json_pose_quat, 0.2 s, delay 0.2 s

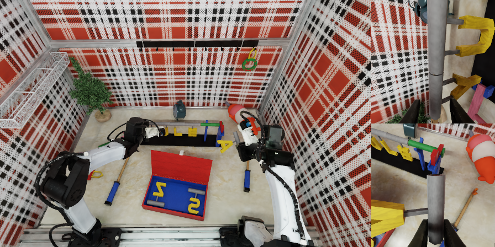R 298 -297 234, 66 25 -71, 34 -94 -1, 19. L 481 138 158, 89 -10 -45, -45 1 -89, 40. Camera -124 -61 882, 65 -1 -76, -1 -100 0
{"right": {"position": [0.298, -0.297, 0.234], "rotation": [0.069, -0.910, -0.159, -0.377], "gripper": 0.019}, "left": {"position": [0.481, 0.138, 0.158], "rotation": [0.342, -0.578, 0.624, -0.399], "gripper": 0.040}}

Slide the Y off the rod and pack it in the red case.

{"right": {"rotation": [0.070, -0.910, -0.159, -0.375], "gripper": 0.014}, "left": {"position": [0.497, 0.137, 0.149], "rotation": [0.342, -0.575, 0.627, -0.400]}}
